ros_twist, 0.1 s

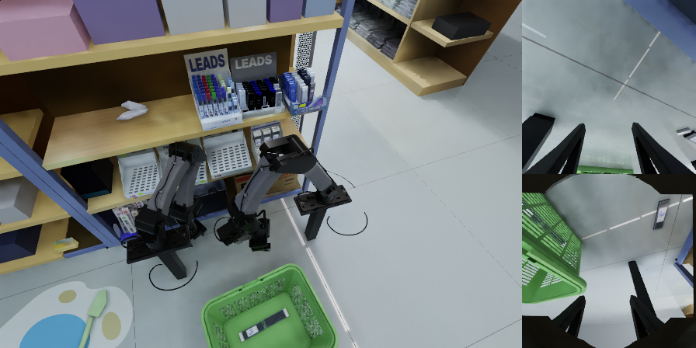R -74 -59 273, -8 -35 -93, 96 -29 3, 64. L 116 217 63, -4 -7 -100, 50 -87 4, 64. Camera -455 80 1191, 59 -18 -79, -29 -96 0

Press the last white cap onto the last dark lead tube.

right_twist: {linear: {x: 0.217, y: 0.022, z: -0.114}, angular: {x: 0.03, y: 0.03, z: -0.39}}
right_gripper: {position: 0.065}
left_twist: {linear: {x: 0.000, y: 0.000, z: 0.000}, angular: {x: 0.00, y: 0.00, z: 0.00}}
left_gripper: {position: 0.064}
